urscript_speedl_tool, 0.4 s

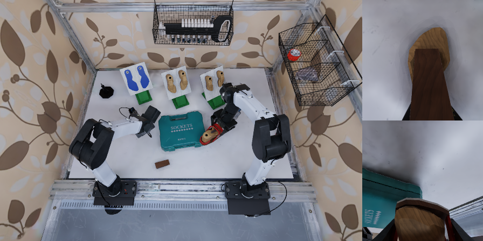R 159 836 388, -28 93 -23, 62 -1 -79, 61. L -234 917 441, -30 87 40, 80 -1 61, 34. Camera 947, -2 88 47, 100 2 0

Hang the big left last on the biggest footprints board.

speedl(in_tool([0.000, 0.000, 0.000, 0.00, 0.00, 0.00]), a=5) # right
rq_move(200) # right
speedl(in_tool([0.055, 0.003, -0.083, -0.01, 0.04, -0.08]), a=5) # left
rq_move(255) # left
